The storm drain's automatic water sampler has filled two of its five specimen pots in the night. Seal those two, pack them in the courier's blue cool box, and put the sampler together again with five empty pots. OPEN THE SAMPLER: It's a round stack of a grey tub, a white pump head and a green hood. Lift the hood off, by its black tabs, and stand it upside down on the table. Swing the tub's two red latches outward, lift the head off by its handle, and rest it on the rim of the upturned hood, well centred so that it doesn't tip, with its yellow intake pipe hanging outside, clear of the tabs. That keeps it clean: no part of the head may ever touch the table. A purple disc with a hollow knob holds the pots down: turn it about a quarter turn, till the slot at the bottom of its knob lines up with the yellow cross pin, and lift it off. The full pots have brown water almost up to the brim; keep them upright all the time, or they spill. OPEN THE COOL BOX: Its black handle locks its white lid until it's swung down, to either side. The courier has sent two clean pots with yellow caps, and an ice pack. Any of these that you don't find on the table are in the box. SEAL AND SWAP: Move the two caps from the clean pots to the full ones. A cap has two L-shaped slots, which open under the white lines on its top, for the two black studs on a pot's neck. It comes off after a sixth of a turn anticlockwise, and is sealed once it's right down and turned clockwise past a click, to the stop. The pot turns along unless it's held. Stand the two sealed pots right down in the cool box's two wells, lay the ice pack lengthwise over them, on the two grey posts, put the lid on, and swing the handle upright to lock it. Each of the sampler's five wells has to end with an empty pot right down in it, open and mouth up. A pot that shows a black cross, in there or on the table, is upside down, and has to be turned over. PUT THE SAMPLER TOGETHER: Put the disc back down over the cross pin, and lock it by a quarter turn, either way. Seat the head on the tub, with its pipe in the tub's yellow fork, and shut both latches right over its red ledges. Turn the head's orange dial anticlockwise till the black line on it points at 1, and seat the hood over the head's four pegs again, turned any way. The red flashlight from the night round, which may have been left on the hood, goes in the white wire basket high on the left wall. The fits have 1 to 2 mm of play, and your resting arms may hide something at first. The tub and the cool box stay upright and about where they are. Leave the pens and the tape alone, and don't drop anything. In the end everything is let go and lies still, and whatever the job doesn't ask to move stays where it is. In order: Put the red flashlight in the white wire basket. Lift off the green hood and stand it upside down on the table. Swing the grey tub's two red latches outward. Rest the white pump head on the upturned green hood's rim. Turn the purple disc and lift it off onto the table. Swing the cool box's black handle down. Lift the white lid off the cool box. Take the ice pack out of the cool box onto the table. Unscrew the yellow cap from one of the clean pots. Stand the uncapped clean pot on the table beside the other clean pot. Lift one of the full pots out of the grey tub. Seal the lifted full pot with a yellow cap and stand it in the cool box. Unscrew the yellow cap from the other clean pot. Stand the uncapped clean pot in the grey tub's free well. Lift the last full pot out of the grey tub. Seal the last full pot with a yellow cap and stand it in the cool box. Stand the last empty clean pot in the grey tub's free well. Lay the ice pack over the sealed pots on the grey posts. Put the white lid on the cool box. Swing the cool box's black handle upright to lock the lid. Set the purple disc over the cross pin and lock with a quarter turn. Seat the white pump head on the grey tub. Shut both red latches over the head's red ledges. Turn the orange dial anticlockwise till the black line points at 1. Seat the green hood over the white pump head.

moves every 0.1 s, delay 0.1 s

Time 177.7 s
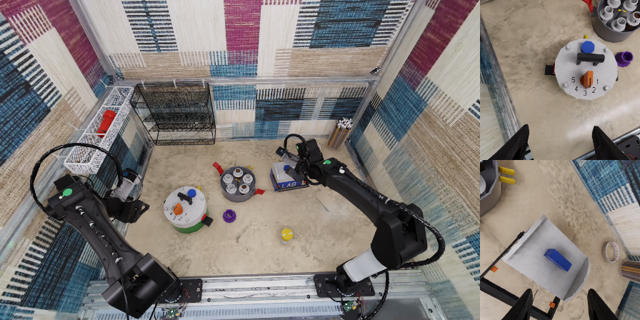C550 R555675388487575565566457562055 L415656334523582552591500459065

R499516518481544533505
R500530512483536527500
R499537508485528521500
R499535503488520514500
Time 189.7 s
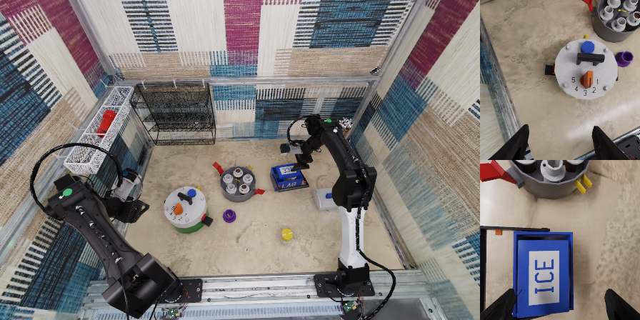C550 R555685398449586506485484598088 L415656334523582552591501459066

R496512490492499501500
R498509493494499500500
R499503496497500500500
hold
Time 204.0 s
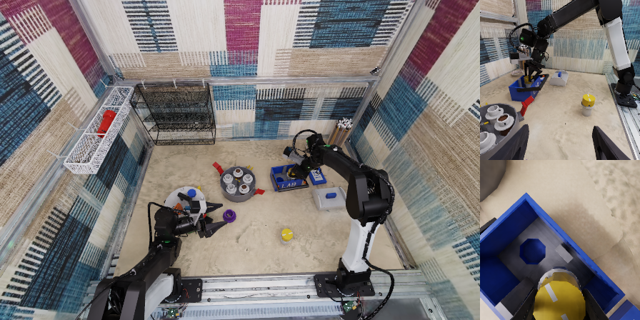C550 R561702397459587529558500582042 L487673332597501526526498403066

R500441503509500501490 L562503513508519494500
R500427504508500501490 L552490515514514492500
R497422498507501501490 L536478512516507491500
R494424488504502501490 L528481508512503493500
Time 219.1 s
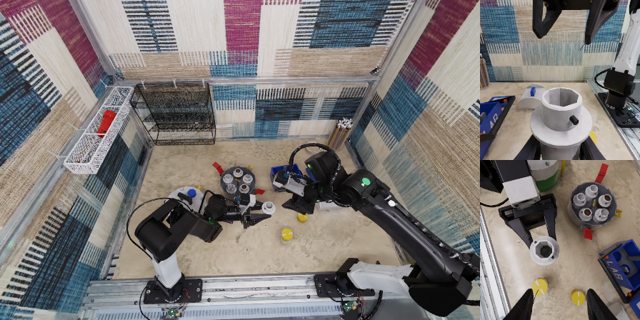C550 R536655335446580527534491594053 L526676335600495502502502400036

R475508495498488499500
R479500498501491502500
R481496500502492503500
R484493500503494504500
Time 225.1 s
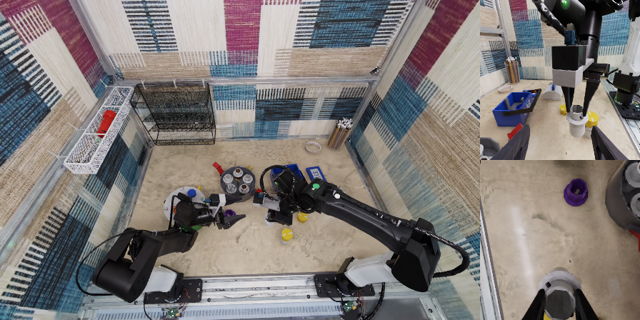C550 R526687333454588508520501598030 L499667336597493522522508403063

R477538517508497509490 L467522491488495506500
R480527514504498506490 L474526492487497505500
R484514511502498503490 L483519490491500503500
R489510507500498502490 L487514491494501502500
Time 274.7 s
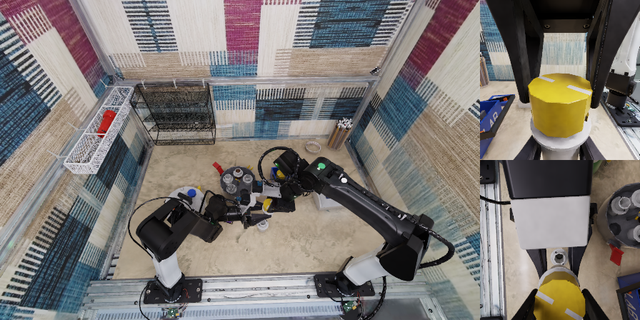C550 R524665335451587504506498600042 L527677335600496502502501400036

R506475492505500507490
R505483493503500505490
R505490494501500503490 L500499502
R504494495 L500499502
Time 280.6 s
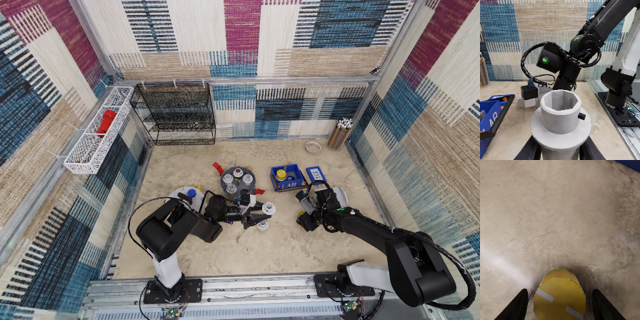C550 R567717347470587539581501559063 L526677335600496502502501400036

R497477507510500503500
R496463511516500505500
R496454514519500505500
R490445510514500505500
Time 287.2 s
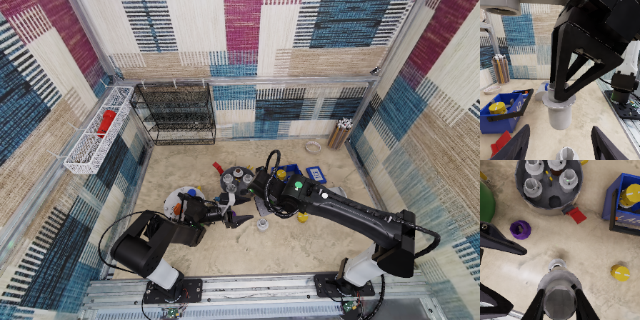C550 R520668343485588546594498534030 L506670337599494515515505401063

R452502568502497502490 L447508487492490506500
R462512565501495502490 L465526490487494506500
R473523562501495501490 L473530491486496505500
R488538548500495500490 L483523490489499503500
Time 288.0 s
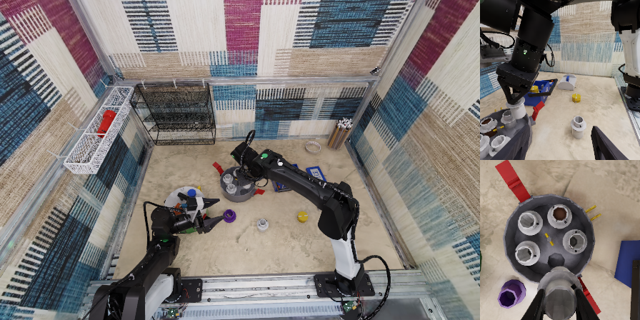C550 R506684377484588545593498536030 L483667335594499534534505406063

R491533505502498503490 L499512494495501501500
R492523506503499503490 L500510494496501501500
R493519505502499502490 L500509495497501500500
R495516504 L500509495497501500500
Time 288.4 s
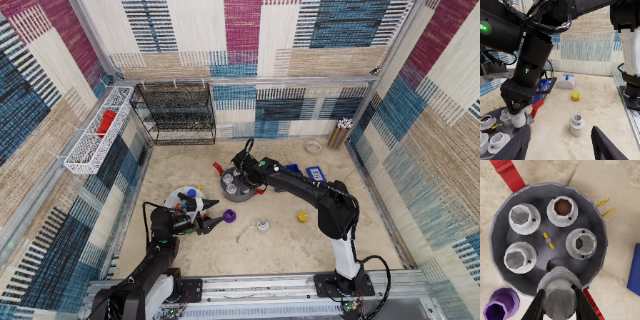C550 R505693377483588545593499537030 L483668334594499534534504406063

R496514502 L500509496496501500500
R498513500 L500507496497501500500
R499512500 L500504498
R500511499 L500503498
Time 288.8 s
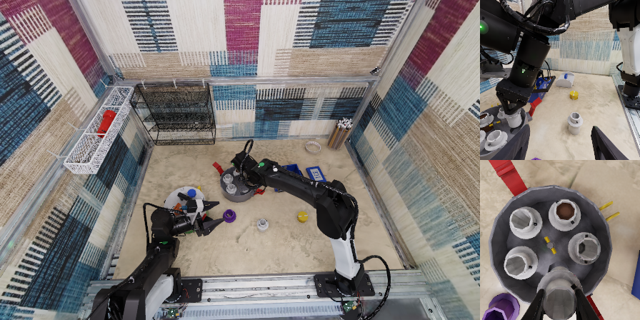C550 R504694378482587546593500537030 L483670333594500534534503406063

R500511499
R500511499
R500509499
R499505500
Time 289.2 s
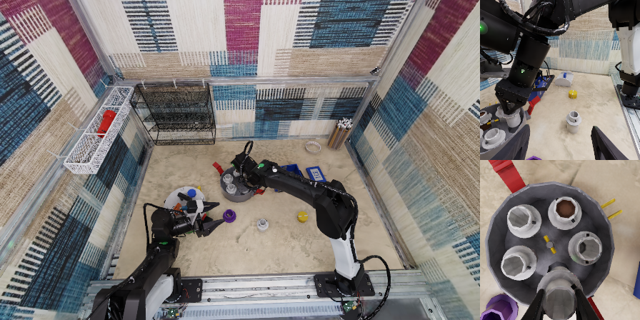C550 R504696378482587546593499538030 L483670333594500533533502406063

R499502500
hold
hold
hold
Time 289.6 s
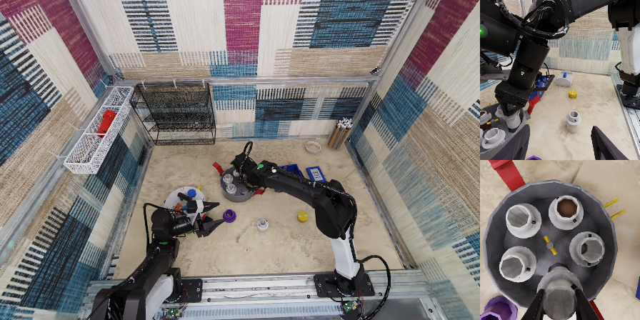C550 R503697378482587546593499538030 L483671333594500533533501406064

hold
R501505499
R501509499499500499490
R501513498498500498490
R500514500498500498490
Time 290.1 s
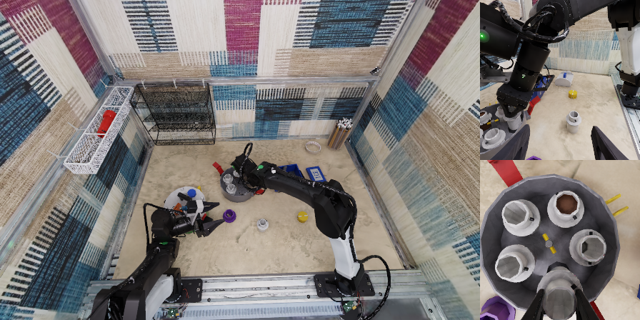C550 R504698378483587545593499538030 L483670333594500533533502406064

R500514500498500498490
R501515499497500497490
R500516499500500500490
R498518500502501504490
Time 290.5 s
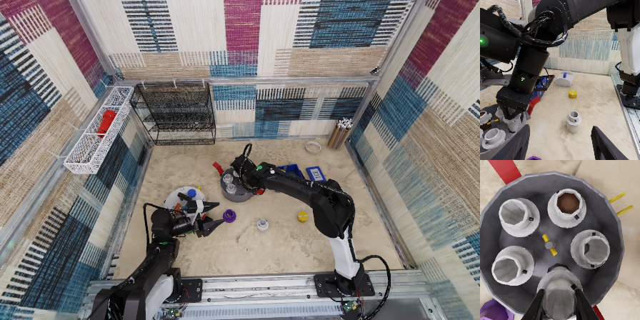C550 R503700378482587545592499538030 L483670333594500533533502406064

R499516499502501503490
R499505500502501503490
hold
R500502499
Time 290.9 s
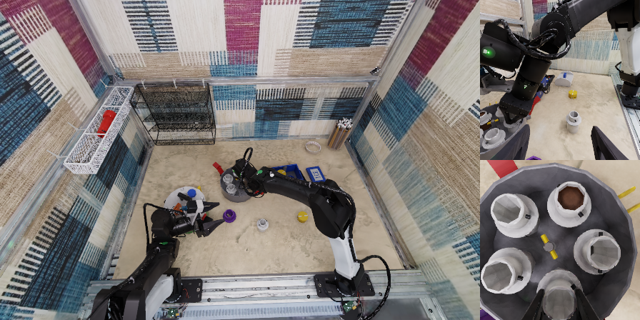C550 R503704378481586547592500538030 L483670333594500533533502406064

R500502499
R500502499
R500502499
R500502499
R500502499499500501514
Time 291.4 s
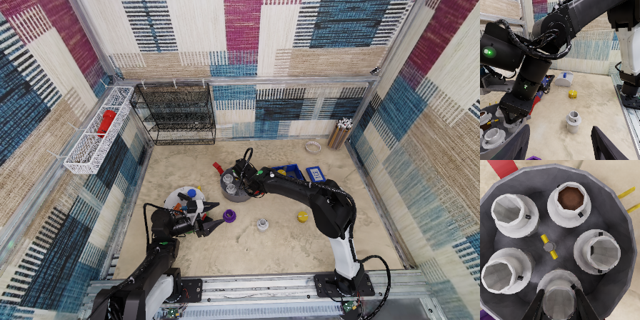C550 R503704378480586547592500538030 L483670333594500533533501406064

R500501499499500501511
R500501499499500500509
hold
R500486501502501502500
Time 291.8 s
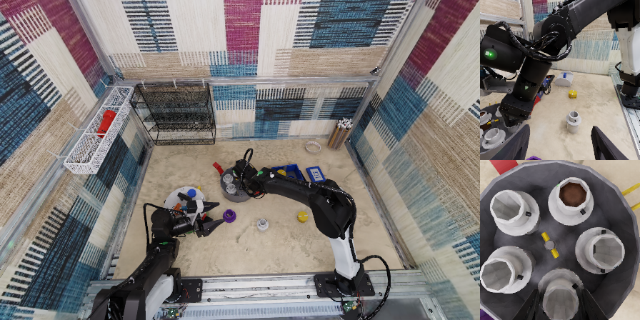C550 R503704378480586546592501538041 L483670333594500533533501406064

R500475502504501504500
R499459503506501507500
R499444504509501509500
R493444525507501508500
R487453545505500504500
R484476553502499501500
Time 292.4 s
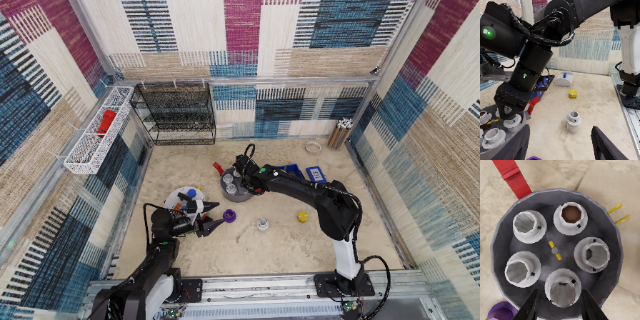C550 R501694381475582551592505538041 L483670333594500533533501406064

R492508546497499496500
R500530525493498492505
R500528515493497492505
R500513509495497494500
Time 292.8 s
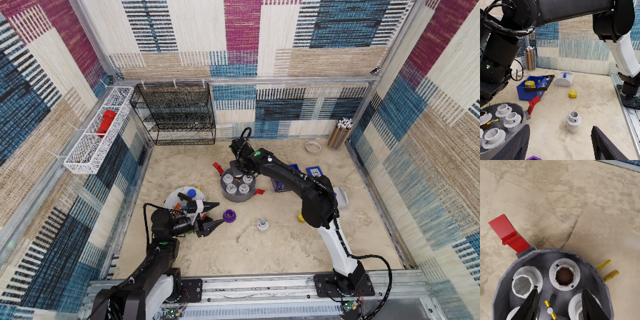C550 R496694398475582552593505537044 L483670333594500533533501406064

R498500509498497497500
R500496506
R502499503
R503501501
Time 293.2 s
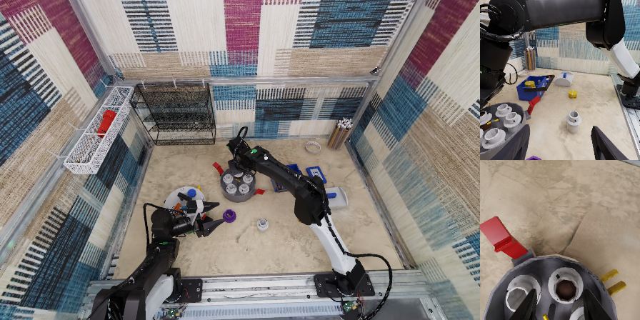C550 R495695401475583550592504539046 L483670333594500533533501406064

R503501501
R502500501
R502498502
R502498502
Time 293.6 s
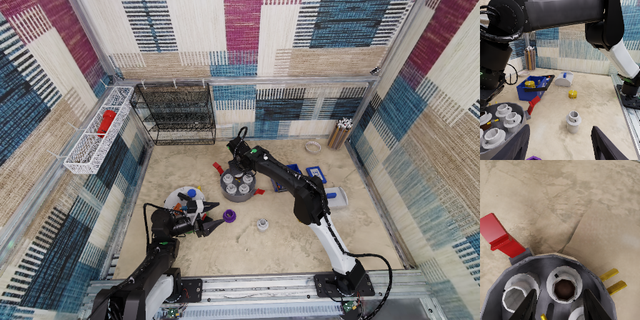C550 R495696400476584549592503539046 L483670333594500533533501406064

R502498502
R502500501
hold
hold
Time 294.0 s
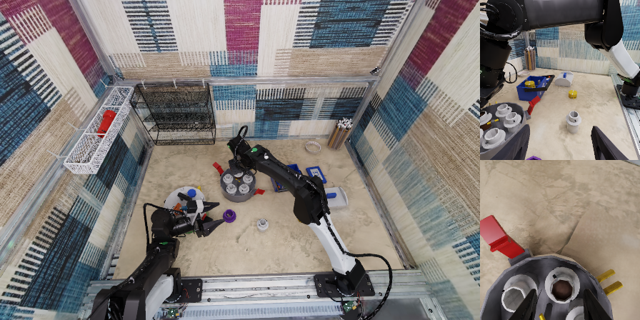C550 R495696401476584549592503540046 L483670333594500533533501406064

hold
hold
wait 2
R500499500501496500500
R500499500501491500500
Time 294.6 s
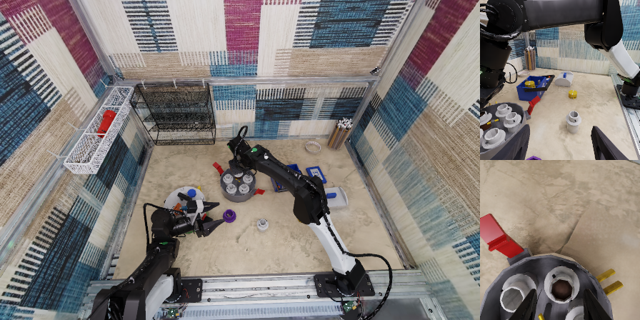C550 R496696401477584549592502540046 L483670333594500533533501406064

R501499500501491500500
R502498500501491500500
R500496500501494500500
R499495500502496501500
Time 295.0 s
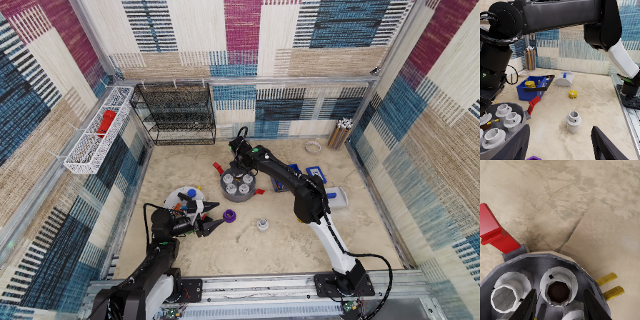C550 R496698401475585546588501547046 L483670333594500533533501406064

R498502499500498500500
R499510499499499499500
R499513498
R499516498498499499500
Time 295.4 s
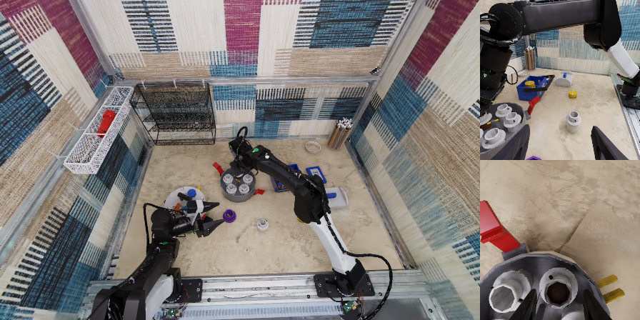C550 R496699401474585545587500549046 L483670333594500533533501406064

R499514498
R500513498498500499500
R500511498499500499496
R500509499
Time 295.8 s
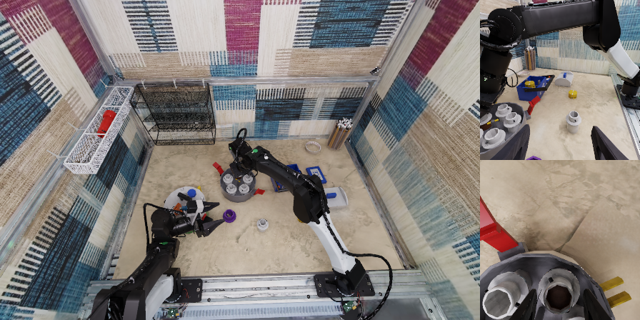C550 R496701401475586544587500549045 L483670333594500533533501406064

R500507499
R500506499
R500506499
R500506498
R500506498499500499488
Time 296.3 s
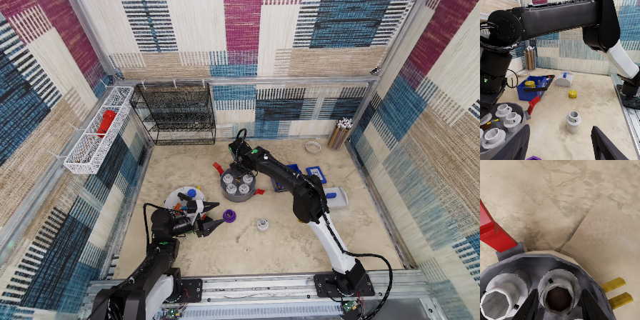C550 R496702401475586544587500549042 L483670333594500533533501406064

R500504499499500499488
R500499500500500500478
R500497500500500500484
R499495500500500500485
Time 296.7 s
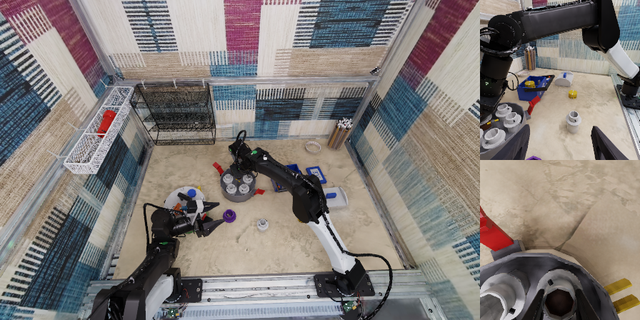C550 R496704401475587543587500549030 L483670333594500533533501406064

R499494500500500500485
R500487501501500501485
R500479501503500502490
R500470502504500504490
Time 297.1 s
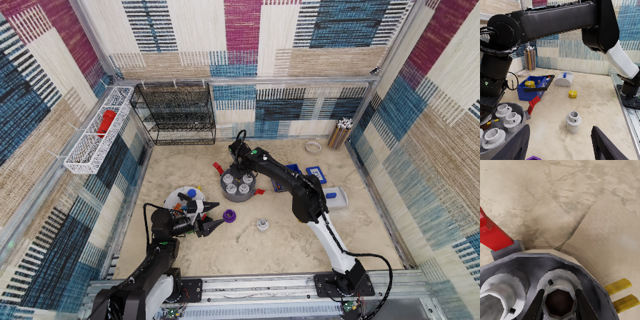C550 R496704401476587543587500549030 L483670333594500533533501406064

R499459502506500505490
R499443502508500507490
R499427502511500509490
R501414493511498510490
R503407484511496510490
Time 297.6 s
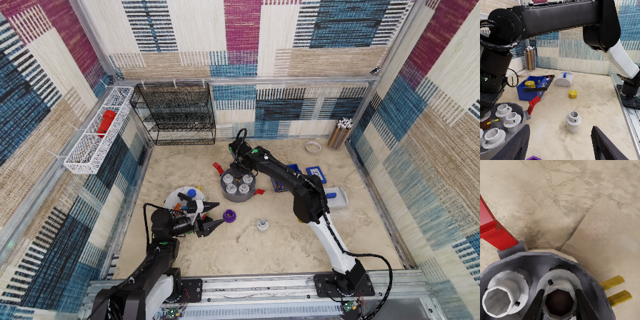C550 R496699401474585545587501549030 L483670333594500533533501406064

R510416460508492506490
R514430440504488502490
R517446424501484499490 L512486502500505500500
R518454420500482500490 L525472503500509499500
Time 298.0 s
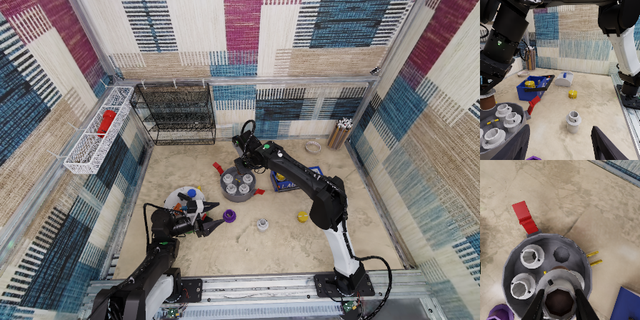C550 R501680390469583547584501555030 L483670333594500533533501406064

R525461419500482499490 L536482505501513498500
R530465421500482499490 L539501508501513498500
R533469422500482500490 L538522510499511498500
R536475423500482500490 L538521510502511497500
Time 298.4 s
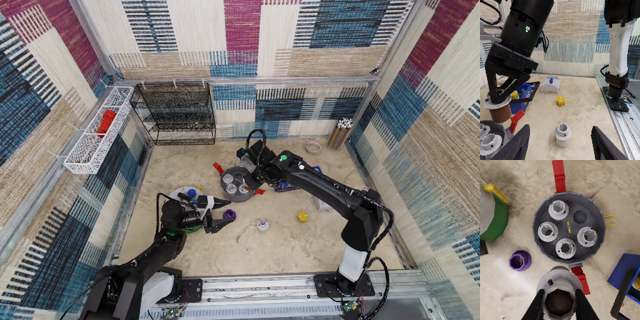C550 R509672365464585538573500568030 L494670332598501517517498402064

R533482433500485500490 L538508508509510494500
R528488444500487500490 L538501509512510493500
R520492459500490500490 L533494508512507493500
R516495467499491500490 L528489507511503494500
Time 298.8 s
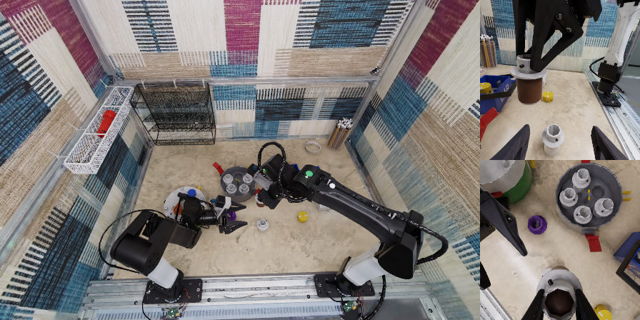C550 R519669345461586532563500578030 L506680334600501504504493400064

R512494475500493501490 L521486505509501495500
R510493479500495501490 L517489505506499497500
R507492483501496502490 L513494506503498498500
R505491487501497502490 L510497506502498499500
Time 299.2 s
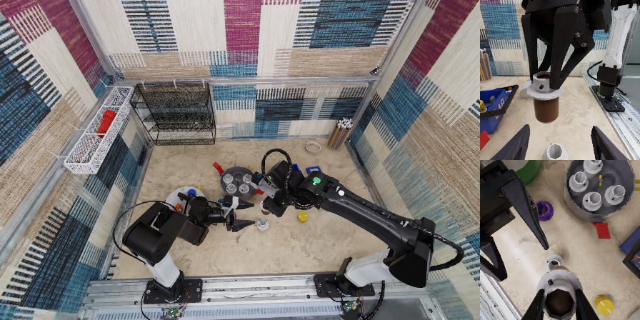C550 R523670339461588528559500581030 L512678334600496501501500400064

R504491490501497503490 L507498506
R503491491501498503490 L505498506
R503491492501498503490 L505499505
R503490493501498503490 L504499504
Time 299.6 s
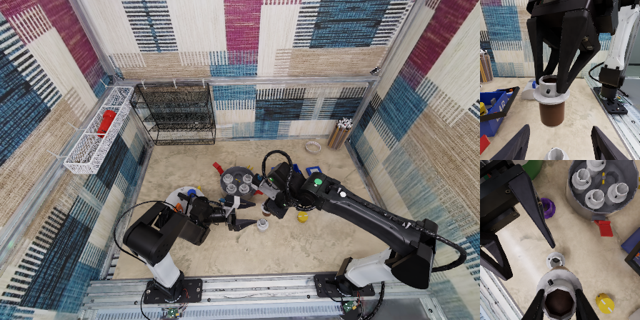C550 R523670338461588527558500582030 L513677334600496502502501400064

R502490493501498503490 L504500504
R502491494501499502490 L504500503
R501495496 L502501502
R500499497
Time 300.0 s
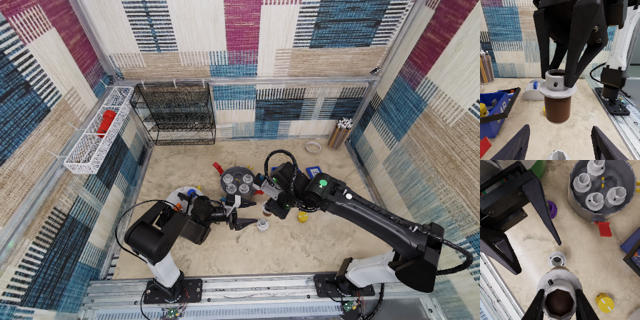C550 R524667336459587528557500582030 L514677335600496502502501400064

hold
hold
hold
hold
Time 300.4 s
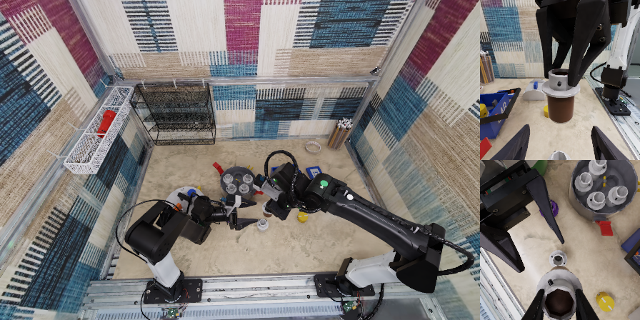C550 R524667336459587528556500583030 L514677335600496502502502400064

L505500500
L509499500
L515498500
L518498501
L521499502
L522500503
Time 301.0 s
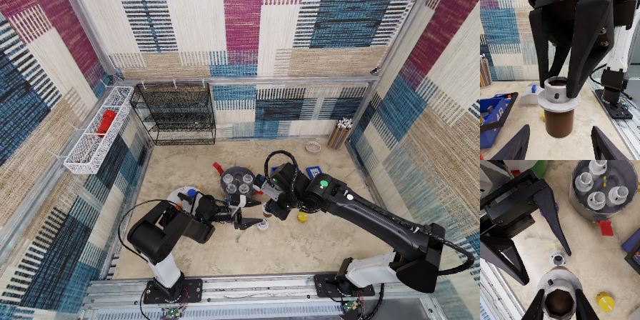C550 R524667336459587528556500583030 L519676335600495501501503400064

L519501503
L514501503
L509502503
L506502503
